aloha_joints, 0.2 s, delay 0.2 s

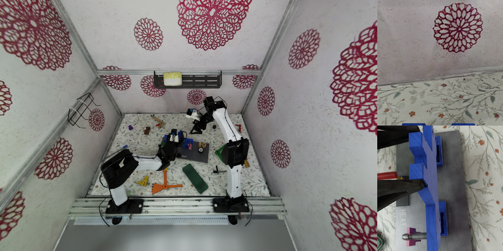R joints 14 120 126 -82 -38 -54, 403 -97 235, 5 62 -78, 96 -24 -13, 86. L joints -49 106 51 55 -40 -1, 395 5 196, 98 -19 -4, -19 -98 -2, 50. Camera -118 -61 887, 64 -1 -77, -1 -100 0
[-0.854, 1.847, 0.882, 0.955, -0.690, -0.011, 0.58, 0.243, 2.098, 2.205, -1.431, -0.655, -0.950, 1.00]

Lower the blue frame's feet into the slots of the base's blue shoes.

[-0.852, 1.844, 0.878, 1.006, -0.688, -0.001, 0.09, 0.243, 2.098, 2.205, -1.431, -0.655, -0.950, 1.00]
